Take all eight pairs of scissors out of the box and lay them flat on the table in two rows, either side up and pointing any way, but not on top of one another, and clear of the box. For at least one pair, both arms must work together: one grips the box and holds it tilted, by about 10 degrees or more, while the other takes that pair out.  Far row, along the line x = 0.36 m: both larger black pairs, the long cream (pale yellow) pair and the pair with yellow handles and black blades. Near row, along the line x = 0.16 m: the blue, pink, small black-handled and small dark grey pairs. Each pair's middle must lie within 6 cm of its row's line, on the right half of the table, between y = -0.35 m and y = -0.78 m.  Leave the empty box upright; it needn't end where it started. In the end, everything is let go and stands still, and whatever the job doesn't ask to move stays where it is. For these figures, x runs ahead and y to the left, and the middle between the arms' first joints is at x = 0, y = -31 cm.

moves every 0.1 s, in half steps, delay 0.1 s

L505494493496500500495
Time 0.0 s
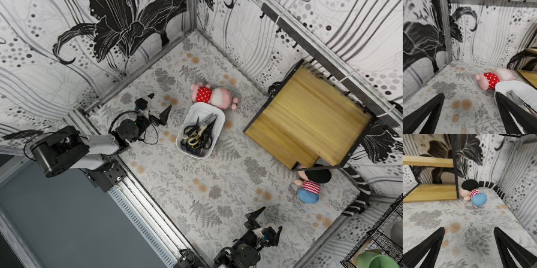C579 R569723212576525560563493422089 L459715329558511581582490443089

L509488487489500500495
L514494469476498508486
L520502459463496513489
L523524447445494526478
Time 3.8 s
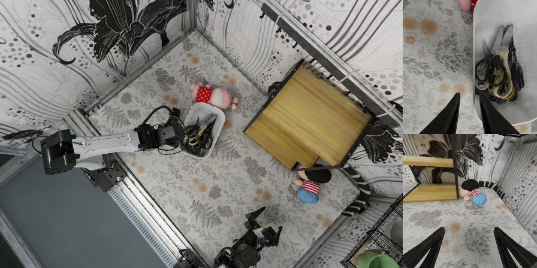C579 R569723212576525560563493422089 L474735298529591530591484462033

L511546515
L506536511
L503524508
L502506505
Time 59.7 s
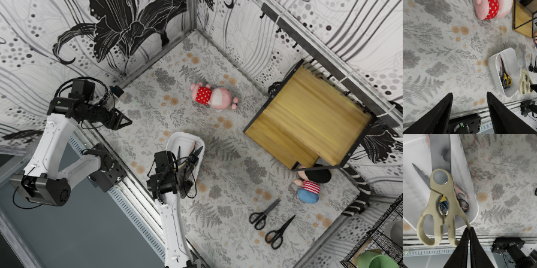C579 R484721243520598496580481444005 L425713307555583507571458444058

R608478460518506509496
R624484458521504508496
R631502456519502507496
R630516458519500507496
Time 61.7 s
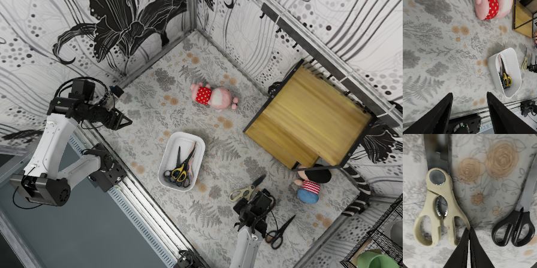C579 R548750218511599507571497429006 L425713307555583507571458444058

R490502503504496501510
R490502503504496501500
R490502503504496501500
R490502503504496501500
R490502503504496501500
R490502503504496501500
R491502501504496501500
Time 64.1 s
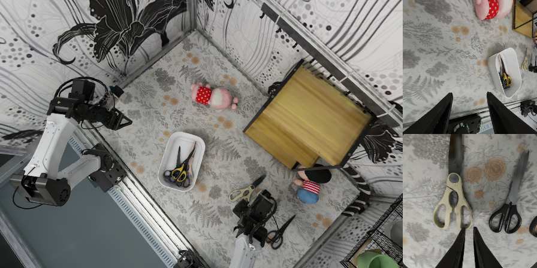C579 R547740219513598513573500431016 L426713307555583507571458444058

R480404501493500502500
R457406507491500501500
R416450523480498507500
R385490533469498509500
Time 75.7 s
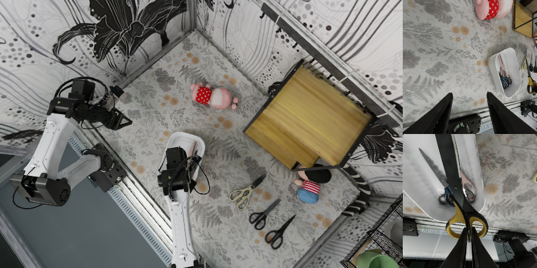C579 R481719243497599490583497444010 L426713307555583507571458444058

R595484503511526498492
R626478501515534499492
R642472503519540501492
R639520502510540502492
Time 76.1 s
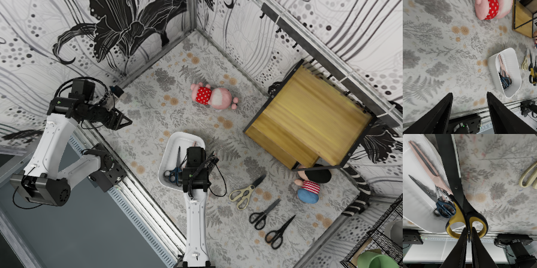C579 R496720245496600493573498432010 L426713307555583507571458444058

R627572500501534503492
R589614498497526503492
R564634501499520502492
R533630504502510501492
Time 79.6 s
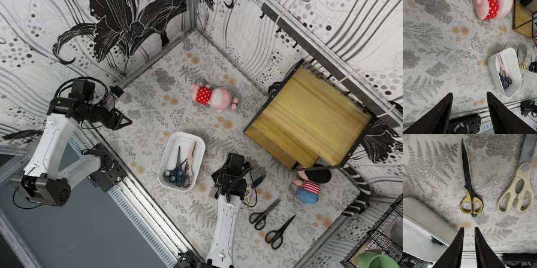C579 R520728247496600504557506418021 L426713307555583507571458444058

R395440488488460493500
R391492488479448492500
R406530489471440491500
R415538497473436487500
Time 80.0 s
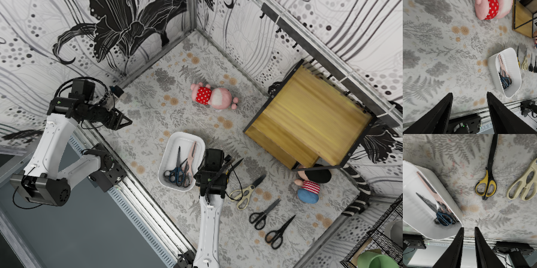C579 R503719247496600500574502433021 L426713307555583507571458444058

R413542503476432484500
R407534503480432484506
R396522507486430486506
R411518509488438487505
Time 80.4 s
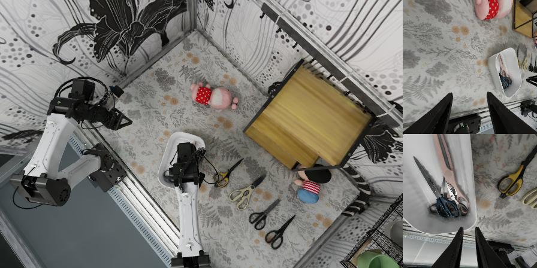C579 R487725248503600490593494463025 L426713307555583507571458444058

R427520506486444486500
R453520499486458486500
R470518499488468487500
R491514495489482489500
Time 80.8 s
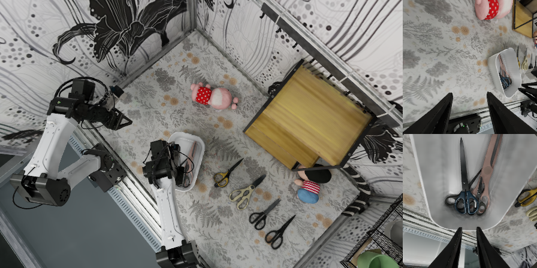C579 R472726250508599490599491491028 L426713307555583507571458444058

R504510495491490490500
R510502497497498492500
R511494500501500496500
R508496501
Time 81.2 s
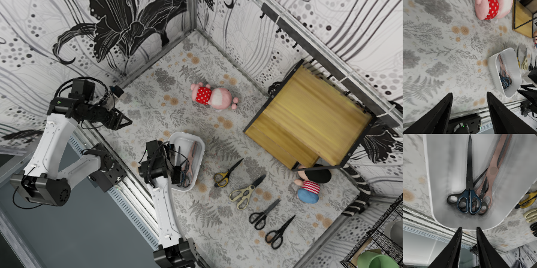C579 R471726250510599489599489496028 L426713307555583507571458444058

R508496501
R508496501
R508496501
R508496501
R506496500
R506496500
R506496500
R506496500
R506496500
R504496500
R504496500
R503496499
R503496499
R503496499
R503496499
R503496499
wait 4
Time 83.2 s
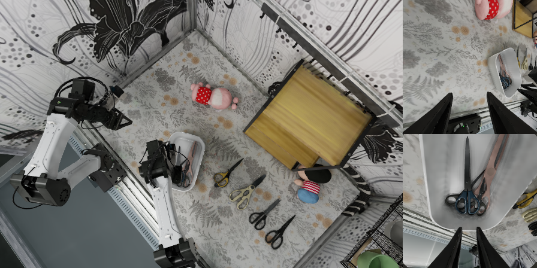C579 R472726250511599490599488496028 L426713307555583507571458444058

hold
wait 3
R499516497501500498500
R498532495503498497500
R498558495
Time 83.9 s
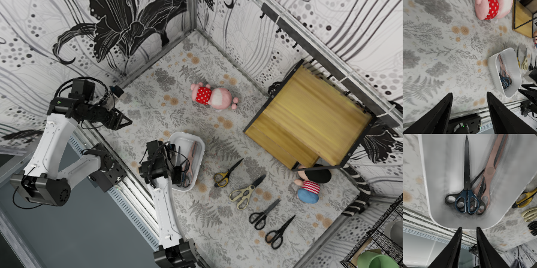C579 R472727249512599489599487496028 L426713307555583507571458444058

R494576504509498499500
R492574516511500500500
R489562522513500501500
R490548526515500501500
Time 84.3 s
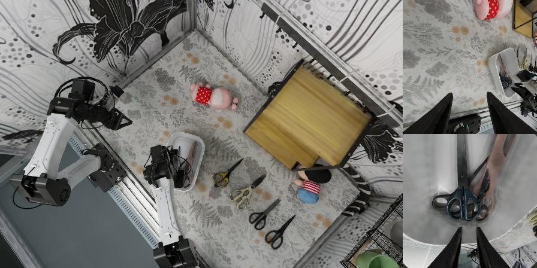C579 R474736246514598487599485497028 L426713307555583507571458444058

R494546521510500502500
R497544514507500503500
R498542512506500502500
R496534511
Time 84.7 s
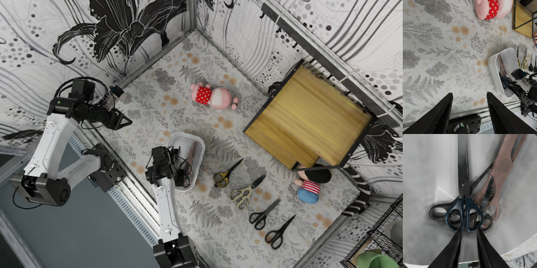C579 R474742247514599491599486496028 L426713307555583507571458444058

R494524510
R492514510
R492510505
R492510505
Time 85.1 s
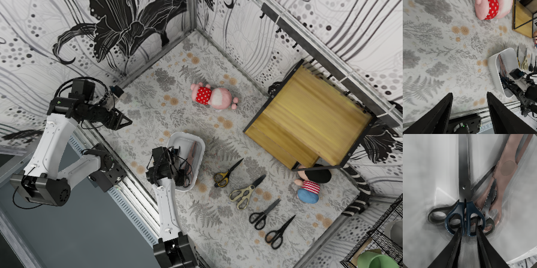C579 R474743248513599492599486496028 L426713307555583507571458444058

R492510503
R492510505
R494510504
R494510504
R494510504
R492512503
R492510505
R494510504
R496510505
R496510505
R494510504
R494510504
R496510505
R489496513505498504500
R483482521512498507500
R482496519510496506500
R484510513510496506500
R488520508509496505500
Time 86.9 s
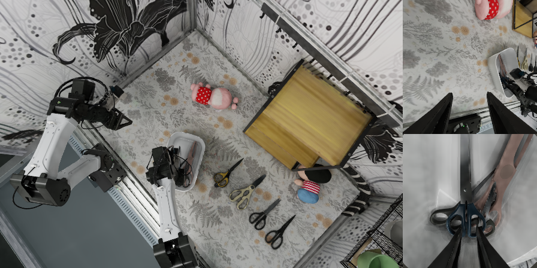C579 R473743249513599495599487496028 L426713307555583507571458444058

R492526503504498506500
R493518506505498504500
R494508510505498504500
R493502506
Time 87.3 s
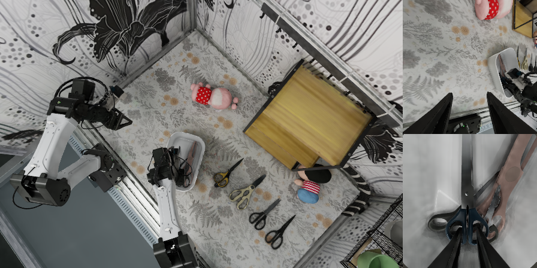C579 R473746250512599496599488496028 L426713307555583507571458444058

R494498504
R492498503
R492498503
R492498503
R494498504
R494498504
R494498504
R494498504
R494498504
R494498504
R494498504
R495498502
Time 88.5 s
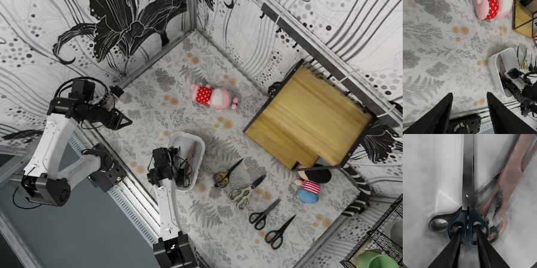C579 R473746250512599497599488497028 L426713307555583507571458444058

R497498503
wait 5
R498494506502502501473
R496492511504502501473
R498478506502500501485
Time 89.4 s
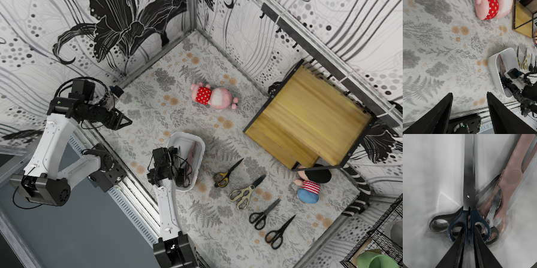C579 R473746250512599497599488497016 L426713307555583507571458444059

R501466498500498500485
R507442492502498501485
R513420490504500501490
R515404482506500502490
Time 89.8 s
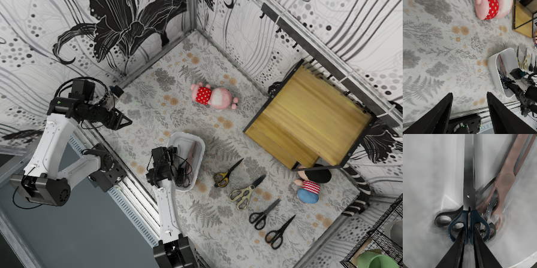C579 R473742251511599499599489497016 L426713307555583507571458444059

R517400479507500505490
R527404468
R531410463501502503490
R528428466
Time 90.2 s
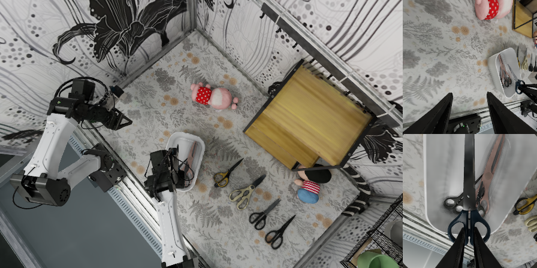C579 R474726249508600505600492497016 L426713307555583507571458444059

R522444470
R512468479
R509486488
R505512491494500498490
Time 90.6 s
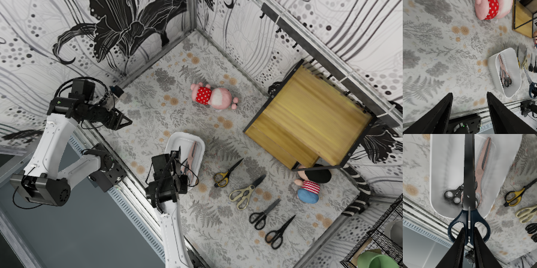C579 R477718245507600506600493497016 L426713307555583507571458444059

R503526497493502497490
R503526499493502497490
R505526498493502497490
R503526497493502497490
R503526497493502497490
R503526497493502497490
R504526495493502497490
R504526495493500497490
R503524497493500497490
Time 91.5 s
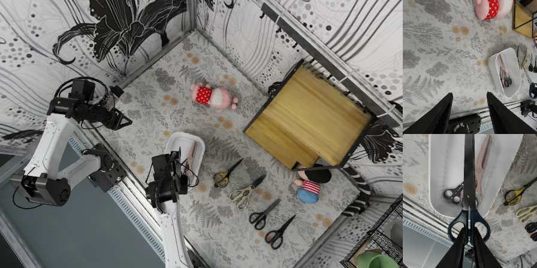C579 R477718245508600505600492497016 L426713307555583507571458444059

R503522499493500497490
R503522499494502500490
R503522499494502500490
R503520499494502498490
R503520499494502498490
R503520499494502498490
R503520499494500498490
R503520499494500498490
R503520499494500498490
R503520499494502498490
R508514490498508499490
R512504481504516501490
R517502457505528504490
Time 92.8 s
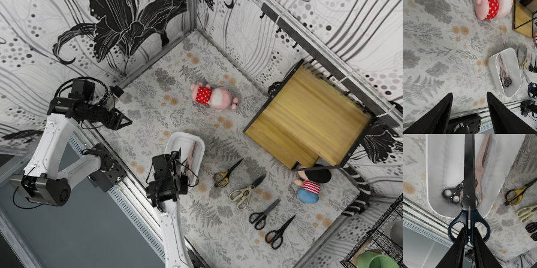C579 R477720244508600503600492496016 L426713307555583507571458444059

R520486441510540508490
R526476422513554509490
R528478412515564510490
R529492408513572509490
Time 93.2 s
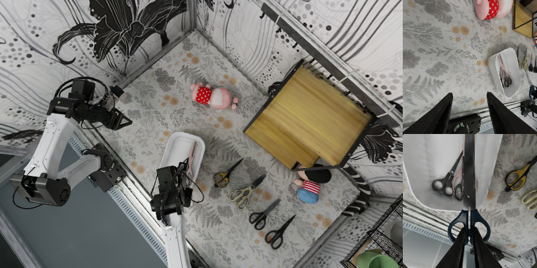C579 R481720233507600503598494479016 L426713307555583507571458444059

R528504410513578509490
R528534410512576509490
R531558409512572509490
R526582422510564508490
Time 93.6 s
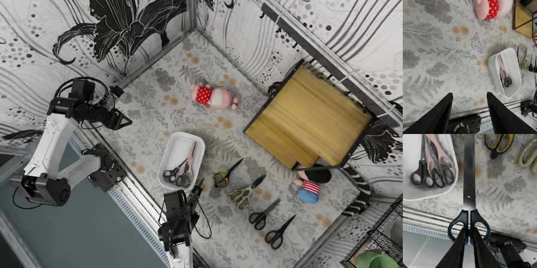C579 R486723215505600505585498448016 L426713307555583507571458444059

R520594443512558507490
R513606473507542503490
R509614493501526498490
R502590511503514499490
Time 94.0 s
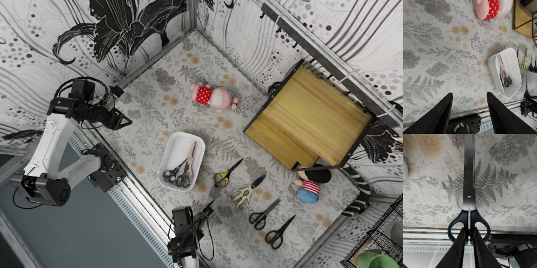C579 R489739201505600502570497429016 L426713307555583507571458444059

R499568519504506500490
R499542519511504500490
R500534517509504499490
R501526509
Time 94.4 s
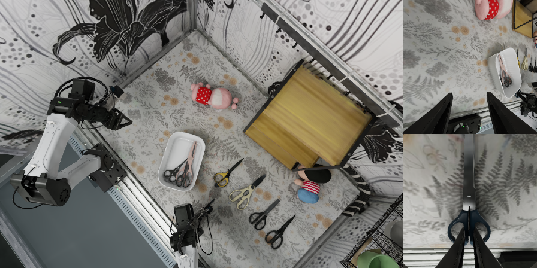C579 R489749203505600503568498427016 L426713307555583507571458444059

R502520501
R500504500500502500514
R501496503502502501512
R501496503502502501510
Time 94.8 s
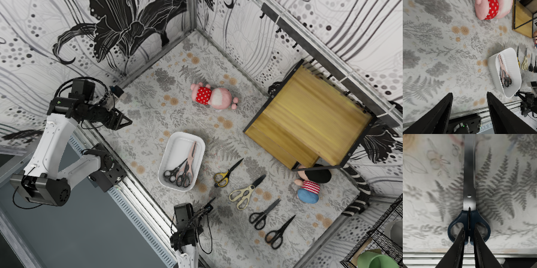C579 R489751204505600505568500426022 L426713307555583507571458444059

hold
hold
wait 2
R499472504504500501500
R497446507507500503500
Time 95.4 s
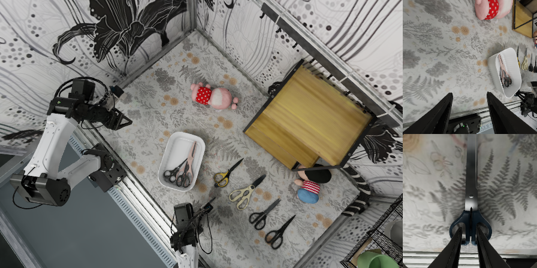C579 R489750204505600506568501427028 L426713307555583507571458444059

R498426506
R499418502
R504406491
R508396484491500496500
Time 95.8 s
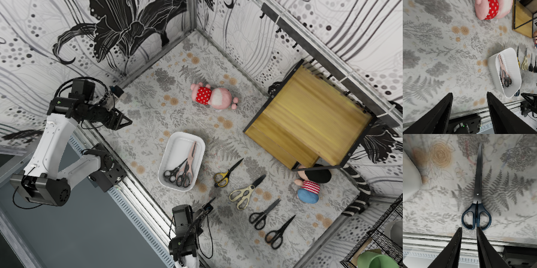C579 R488739207503599513568508427028 L426713307555583507571458444059

R501408509477486498500
R494428532465472497500
R484466564458456497500
R478494584460446499500
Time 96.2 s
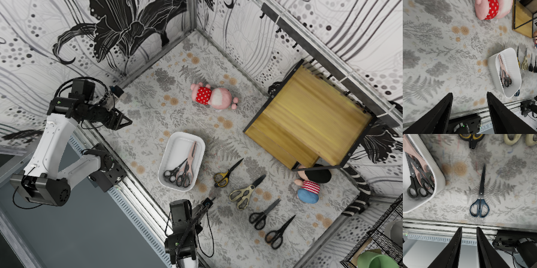C579 R487723214502600508572504431028 L426713307555583507571458444059

R475510591463434503500
R476518596466428506500
R478524590467428507500
R479528582468432505500
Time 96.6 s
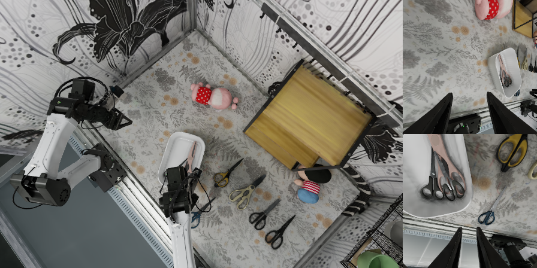C579 R483724234502600494589496454028 L426713307555583507571458444059

R482524553473444504500
R482520530475456503500
R490514498478470500500
R496510488481482499500
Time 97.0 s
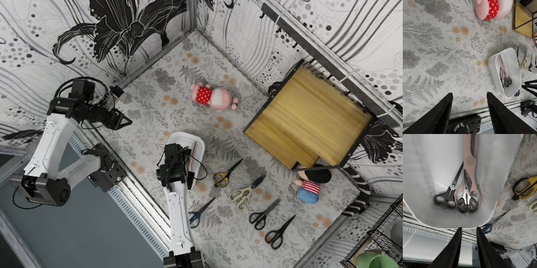C579 R480726247503599487597495478028 L426713307555583507571458444059

R500504483487490499500
R501498487494494500500
R501500492
R499502491
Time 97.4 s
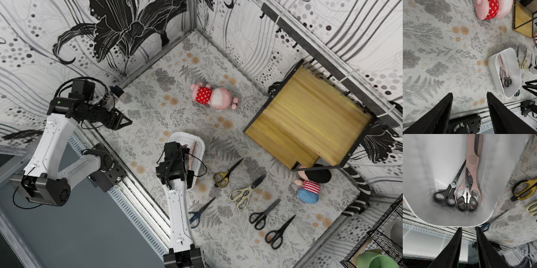C579 R480726246503599485598494482028 L426713307555583507571458444059

R498502493
R498502493
R499502491
R499502491
R499502491
R499502491
R498502493
R498502493
R500502494
R500502494
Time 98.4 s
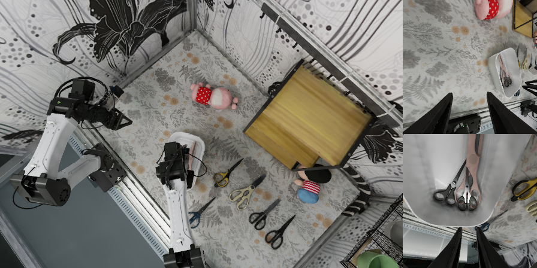C579 R480726246503599485598494483028 L426713307555583507571458444059

R500502494
R497518497499500497500
R494536498
R491576495495500492500
R488604493491500490500
R488604498492500488500
R494598500494502489500
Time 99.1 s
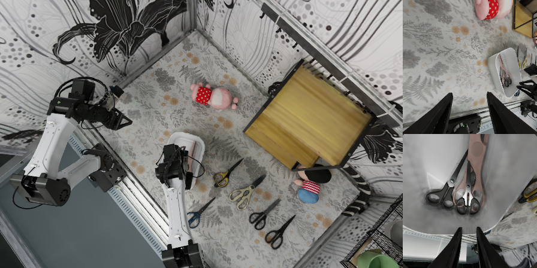C579 R479734244505598481599492485028 L426713307555583507571458444059

R501578503497502492500
R506560502500502494500
R506554500
R508556497499502497500
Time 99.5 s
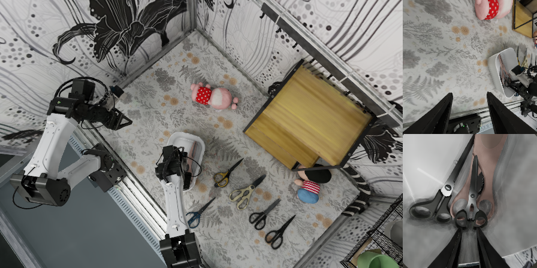C579 R478743243507598480598490485028 L426713307555583507571458444059

R508546497
R506534500
R500512504501502498500
R500496504503502499500
